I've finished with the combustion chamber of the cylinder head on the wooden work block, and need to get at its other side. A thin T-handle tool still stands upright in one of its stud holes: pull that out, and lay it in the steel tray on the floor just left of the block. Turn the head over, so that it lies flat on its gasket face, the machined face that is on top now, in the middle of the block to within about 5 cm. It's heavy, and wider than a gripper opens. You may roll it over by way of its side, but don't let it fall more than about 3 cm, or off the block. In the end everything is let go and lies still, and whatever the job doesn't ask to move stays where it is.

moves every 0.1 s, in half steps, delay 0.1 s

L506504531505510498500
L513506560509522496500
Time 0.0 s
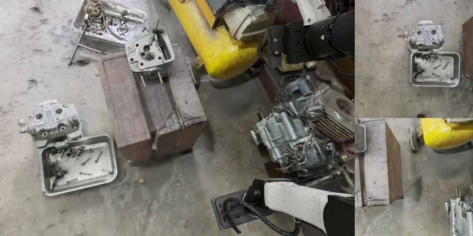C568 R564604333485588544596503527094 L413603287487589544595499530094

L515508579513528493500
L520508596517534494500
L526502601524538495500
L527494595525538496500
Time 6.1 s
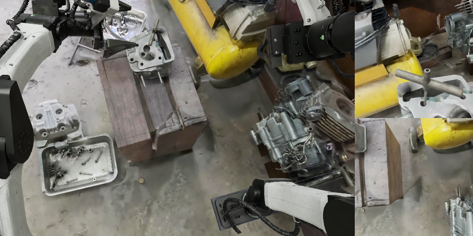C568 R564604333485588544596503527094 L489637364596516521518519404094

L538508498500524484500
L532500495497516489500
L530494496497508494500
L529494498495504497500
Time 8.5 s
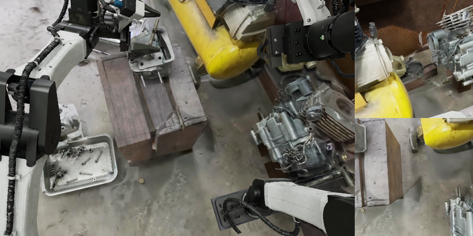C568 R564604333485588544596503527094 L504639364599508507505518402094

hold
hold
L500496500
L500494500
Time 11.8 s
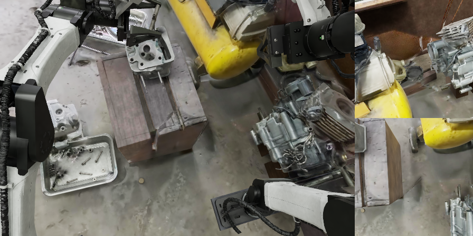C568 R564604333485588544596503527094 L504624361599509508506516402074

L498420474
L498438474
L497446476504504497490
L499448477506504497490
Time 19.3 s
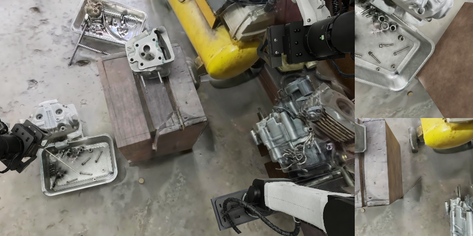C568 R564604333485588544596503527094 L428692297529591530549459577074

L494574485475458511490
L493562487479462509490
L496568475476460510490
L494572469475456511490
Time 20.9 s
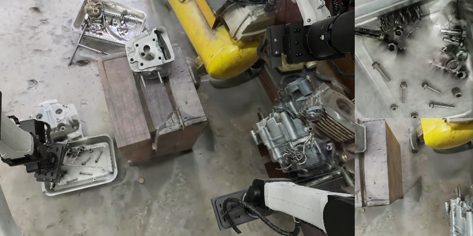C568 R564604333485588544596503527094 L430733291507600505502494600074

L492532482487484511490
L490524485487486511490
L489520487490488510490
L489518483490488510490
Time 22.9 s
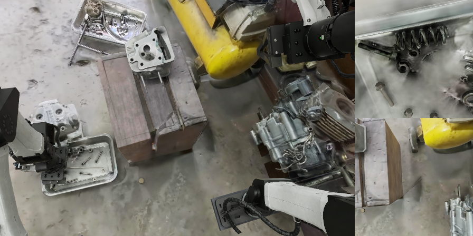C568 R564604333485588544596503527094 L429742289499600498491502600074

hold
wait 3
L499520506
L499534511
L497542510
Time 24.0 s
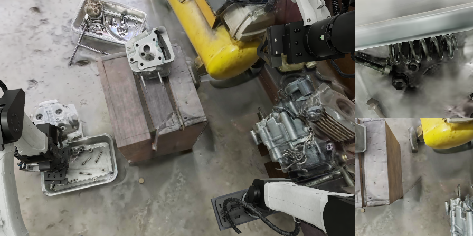C568 R564604333485588544596503527094 L429749289500600495491505600074

L497516514506500501490
L497516514506500501490
L495516518509500500490
L496518520509500500490
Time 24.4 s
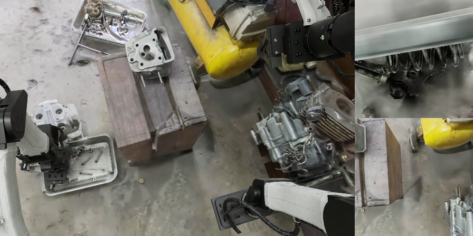C568 R564604333485588544596503527094 L429752289500600495491505599074

L495514518509500500490
L495508518509500500514
L495504518509500500512
L496502519509500500511
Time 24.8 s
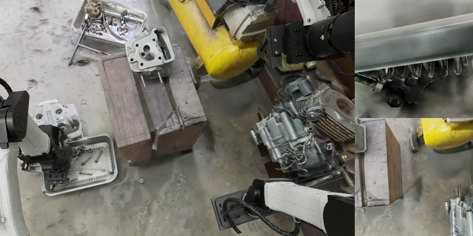C568 R564604333485588544596503527094 L429754289500600494491506599080

L497502517509502500500
L498502515506502501500
L500502509
L500502504
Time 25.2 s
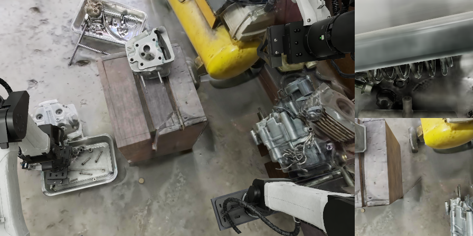C568 R564604333485588544596503527094 L428754291499600497491503600085

hold
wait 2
L502476497
L503450495
L504408489
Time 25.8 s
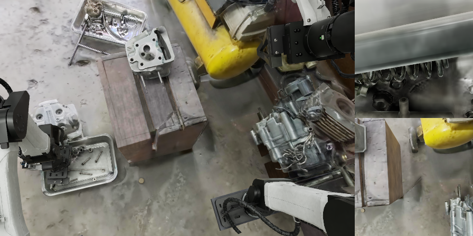C568 R564604333485588544596503527094 L429754291499600498491502600085

L501370494
L495346513514502499500
L490344517524504495500
L497352521530506491500
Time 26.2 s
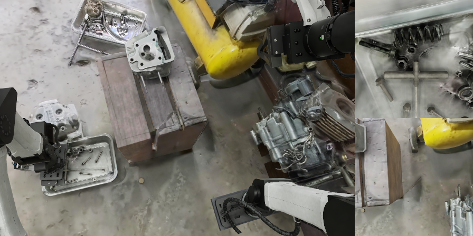C568 R564604333485588544596503527094 L429736290499600502492498600085

L502362522535508487500
L512374544539510487500
L521382562544514486500
L526384572547514485500
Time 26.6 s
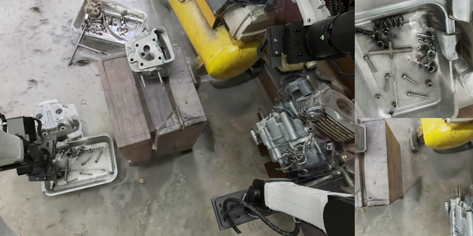C568 R564604333485588544596503527094 L427716295501598520493480598085

L529384571550516484500
L533380569552518485500
L534376571553518486500
L538372572556520485500
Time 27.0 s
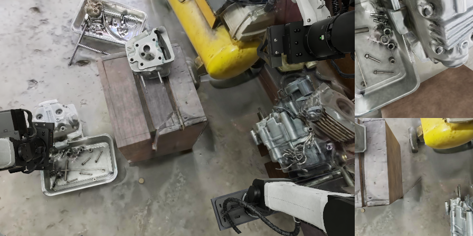C568 R564604333485588544596503527094 L431701303508592539496461592085

L542370569558524486500
L547370563558526486500
L549372559558528486500
L556378561558532486500
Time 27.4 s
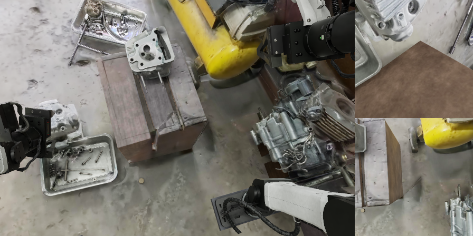C568 R564604333485588544596503527094 L435685312517580557499442581085

L560382561558534486500
L564388566560536487500
L566388571563538489500
L567386581566538493500
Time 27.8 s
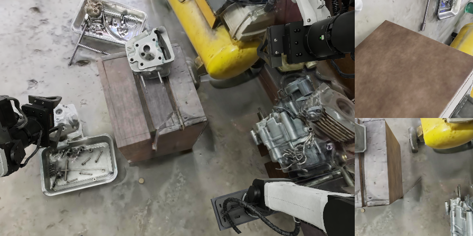C568 R564604333485588544596503527094 L441675319530566569504427568085

L567388585566536493500
L570394587565536495500
L571394586565536495500
L553406566556528494500
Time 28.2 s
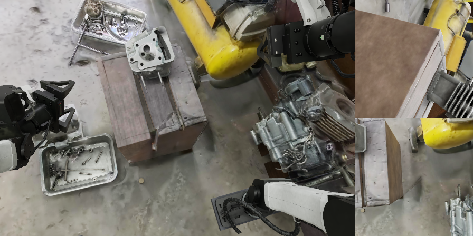C568 R564604333485588544596503527094 L451667328542550576510414550085

L557410562556528494500
L565414559557528493500
L558424548547524494500
L567430544550528493500
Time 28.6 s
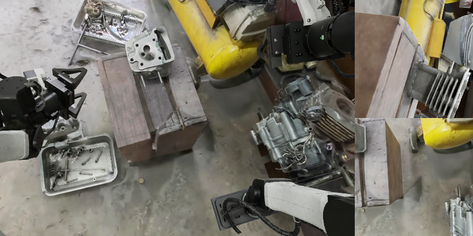C568 R564604333485588544596503527094 L458663336552536578513407534085

L569434541552528492500
L561440539548526492500
L562444532542520491500
L552436529540512490500
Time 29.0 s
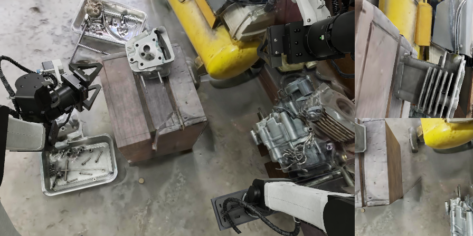C568 R564604333485588544596503527094 L467664342560525576514403521085

L546436532538508489500
L532444525531506490500
L524448523527502492500
L520448522525500491500
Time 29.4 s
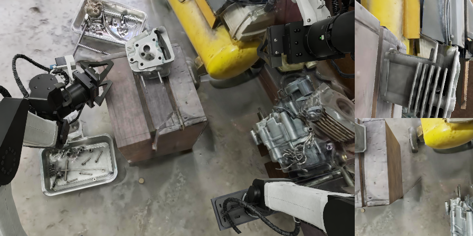C568 R564604333485588544596503527094 L474663345564517575511401513085

L521450523524500493500
L522454522524500493500
L516456520522498494500
L514456519522498494500
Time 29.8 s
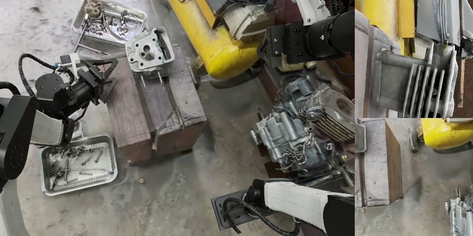C568 R564604333485588544596503527094 L477663346565513574509401510085

L513456521522498494500
L513456518522498494500
L509456517522498494500
L505454512519498495500
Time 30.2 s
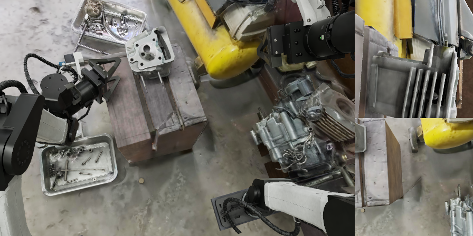C568 R564604333485588544596503527094 L479663348565511575508401508085

L503454511519498495500
L501454510518498496500
L501454510520498497500
L502458508517500498500
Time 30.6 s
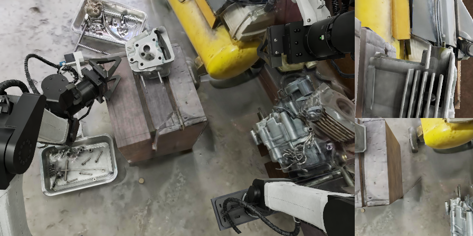C568 R564604333485588544596503527094 L479662348565509575507400506085

L502466505513500498500
L501478503508500498500
L500486500
L500492500
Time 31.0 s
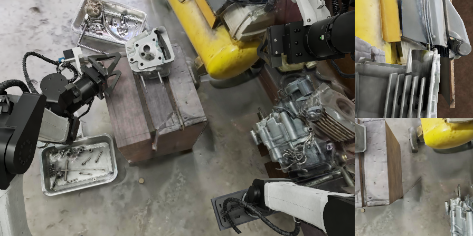C568 R564604333485588544596503527094 L479658349565504576505400501085

L500496500
hold
hold
L517500510
L529502518503500499500
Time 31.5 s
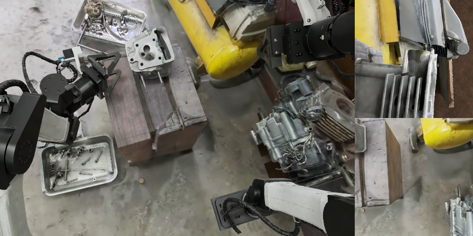C568 R564604333485588544596503527094 L479658350565503576505400500085

L534504521
L529518518
L517534514494498499500
L516536513492498498500
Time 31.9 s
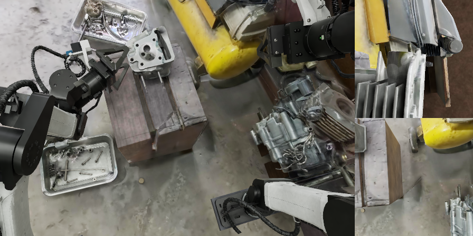C568 R564604333485588544596503527094 L484654353565499576505400495085

L519534511494500499500
L520528504
L526524503496504500500
L531524501496506500500
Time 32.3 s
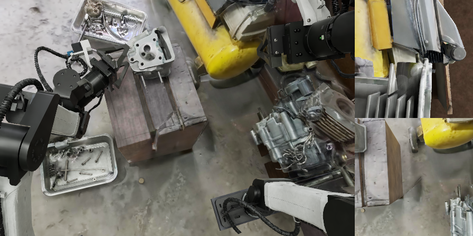C568 R564604333485588544596503527094 L484656355563499578504400495085

L535524503496506500500
L534524501496508500500
L530524496496508500500
L526524494496508500500
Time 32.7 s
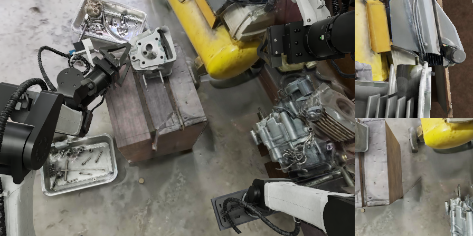C568 R564604333485588544596503527094 L485656357561498579504400495085

L525524491493510501500
L525524491493510501500
L525524491493510501500
L524524490493508501500
L521522491493508501500
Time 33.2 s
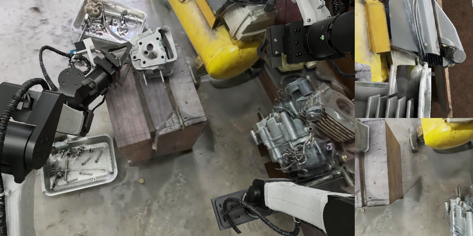C568 R564604333485588544596503527094 L486656357562498579503400494085

L519522490493508501500
L500516496495504502500
L482512504
L477508508
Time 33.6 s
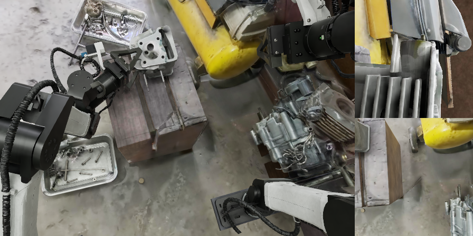C568 R564604333485588544596503527094 L492658355567499575503400496085

L480508507
L489506503
L497504501
hold
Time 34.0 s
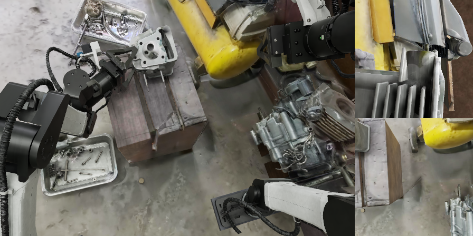C568 R564604333485588544596503527094 L489659356565500576503400497085

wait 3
L505500503502502501500
L510502508502506501500
L511502509502508501500
L511502509500508500500
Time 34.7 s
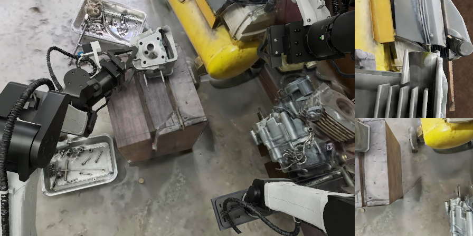C568 R564604333485588544596503527094 L490659356566500575503400497085

L512502507500510500500
L509500505500508500500
L506500501
L503502499
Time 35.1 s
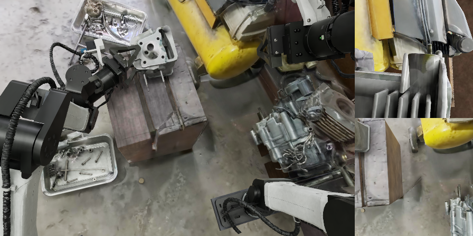C568 R564604333485588544596503527094 L492659357569500573503400497085

hold
hold
hold
L499498502500500500460
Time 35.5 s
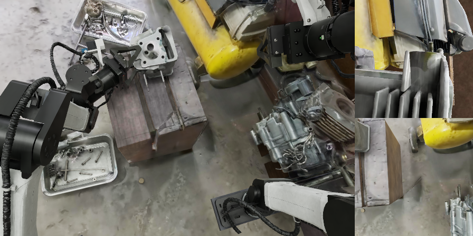C568 R564604333485588544596503527094 L492659357569500572503400497085

L499498502500500500460
L499498502500500500460
L500496500503500499460
L500496500503500499460
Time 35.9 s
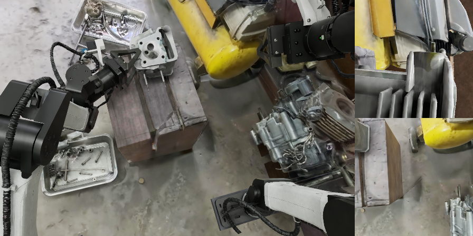C568 R564604333485588544596503527094 L492660357569500572503400497059

L500496500502500501460
L510448506517498507490
L518400512532498513490
L525354516544496520490
